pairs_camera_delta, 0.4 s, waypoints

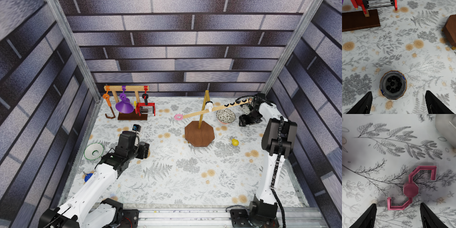R 461 60 1075, -4 42 91, 97 -19 14, 63. L -148 151 848, 21 -10 97, 97 16 -19, 73. Camera 893, 0 -63 -78

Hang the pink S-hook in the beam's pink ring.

R: position x=-3 y=+6 z=+8 rotation rx=-0.5 ry=-1.4 rz=+0.2 grip=-13 | L: position x=+0 y=+0 z=+0 rotation rx=+0.0 ry=+0.0 rz=-0.1 grip=+1
